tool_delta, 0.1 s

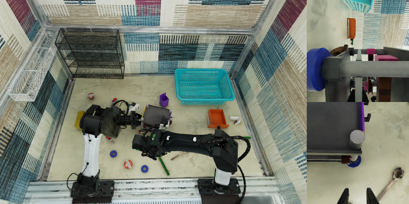R 66 854 373, 24 77 59, 96 -9 -28, 23. L -25 906 509, 100 2 5, 2 -100 2, 6. Camera 982, 1 82 57, 100 -1 0

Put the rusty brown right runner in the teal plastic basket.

R519486499507508507501 L504499499501503499494
